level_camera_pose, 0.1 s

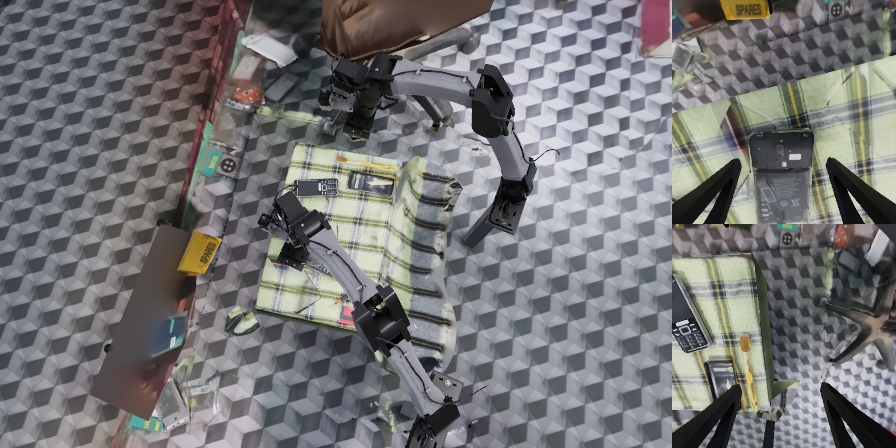R 53 1194 651, -18 98 4, 24 0 97, 86. L -97 1262 338, -19 98 10, 42 -1 91, 92. Camera 1296, 0 95 30, 100 0 0
R513798413482598504524500597086 L476816334481598510542499591092

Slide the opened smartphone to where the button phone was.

L476815334481598510543499590092
